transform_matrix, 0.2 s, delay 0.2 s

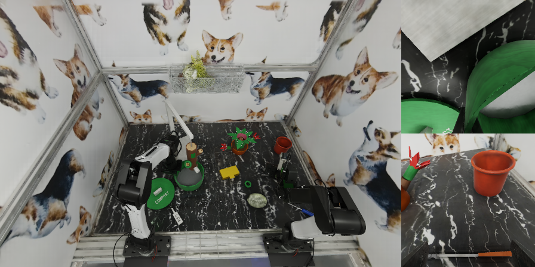R 353 -351 68, 87 -19 -46, -23 -97 -3, 95. L 326 206 51, -2 -8 -100, -6 -99 8, 6. Camera -129 70 893, 66 -1 -75, -2 -100 -1
right matrix: 0.445 -0.230 0.865 0.353 -0.136 -0.973 -0.188 -0.351 0.885 -0.034 -0.464 0.068; gripper: 0.095
left matrix: 0.998 -0.064 -0.016 0.326 -0.065 -0.994 -0.082 0.206 -0.011 0.083 -0.996 0.051; gripper: 0.006

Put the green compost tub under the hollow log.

right matrix: 0.444 -0.231 0.866 0.353 -0.137 -0.972 -0.189 -0.351 0.885 -0.035 -0.463 0.068
left matrix: 0.997 -0.073 -0.009 0.331 -0.074 -0.991 -0.109 0.204 -0.001 0.109 -0.994 0.050; gripper: 0.000
